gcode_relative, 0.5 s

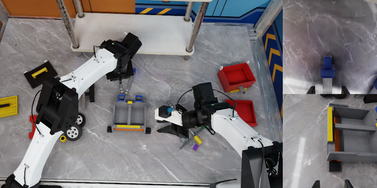R 229 -118 78, -1 80 -60, 100 -1 -2, 31. L 461 41 15, 26 6 -96, 22 -98 -1, 32. Camera -43 -40 890, 43 -1 -90, 2 -100 2

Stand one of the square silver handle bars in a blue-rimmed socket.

T1 G91 G1 X0.0 Y0.0 Z0.0 A0.0 B0.0 C0.0 S31.5
T2 G91 G1 X0.0 Y0.0 Z0.0 A0.0 B0.0 C0.0 S0.0
